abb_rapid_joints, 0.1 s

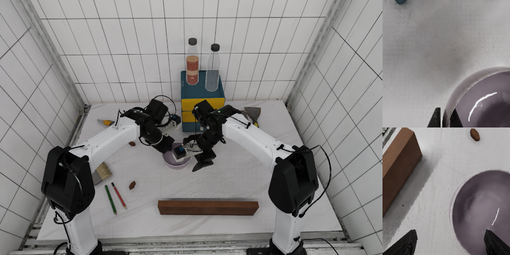R joints 33 109 98 -68 -29 -85, 294 -17 156, -12 50 -86, 87 47 15, 75. L joints -28 109 92 -53 11 10, 374 68 123, 20 -33 -92, -66 -74 12, 9. Camera -93 -14 805, 64 -1 -77, -2 -100 0
T_ROB_R: MoveAbsJ [33.1,109.1,98.4,-67.7,-28.9,-84.7], vmax, fine, tool0;
T_ROB_R: g_MoveTo 74.9;
T_ROB_L: MoveAbsJ [-27.7,109.0,92.2,-53.0,11.0,10.1], vmax, fine, tool0;
T_ROB_L: g_MoveTo 8.7;

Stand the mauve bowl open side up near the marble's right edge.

T_ROB_R: MoveAbsJ [33.2,109.7,98.7,-68.6,-29.3,-84.6], vmax, fine, tool0;
T_ROB_R: g_MoveTo 73.8;
T_ROB_L: MoveAbsJ [-28.0,106.7,92.6,-50.9,14.0,11.1], vmax, fine, tool0;
T_ROB_L: g_MoveTo 0.0;
